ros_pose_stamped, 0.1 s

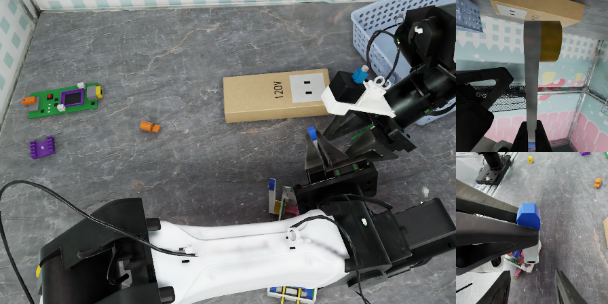R 306 -89 151, -31 75 -59, 95 27 -15, 47. L 292 -50 189, 95 27 -15, -29 95 -12, 8. Camera -1 5 713, 47 11 -88, 6 -99 -9
right_pose: {position: {x: 0.3056, y: -0.0891, z: 0.1507}, orientation: {x: -0.563, y: -0.692, z: -0.215, w: 0.398}}
right_gripper: {position: 0.0472}
left_pose: {position: {x: 0.2916, y: -0.0505, z: 0.1895}, orientation: {x: -0.152, y: 0.742, z: 0.050, w: 0.651}}
left_gripper: {position: 0.0075}

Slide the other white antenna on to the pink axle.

right_pose: {position: {x: 0.3035, y: -0.0851, z: 0.1485}, orientation: {x: -0.562, y: -0.692, z: -0.218, w: 0.397}}
right_gripper: {position: 0.0482}
left_gripper: {position: 0.0005}
